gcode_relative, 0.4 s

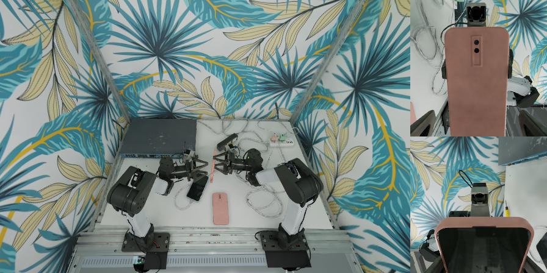R 318 -5 163, 13 99 -1, -3 -1 -100, 74. L 280 46 164, 13 -99 -1, 2 -1 100, 89. Camera -106 59 897, 62 -2 -78, -1 -100 1

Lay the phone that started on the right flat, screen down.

T1 G91 G1 X-0.6 Y0.3 Z0.7 A0.2 B-0.1 C0.2 S59.6
T2 G91 G1 X-0.6 Y-14.7 Z1.2 A-0.2 B-0.3 C-0.5 S89.8
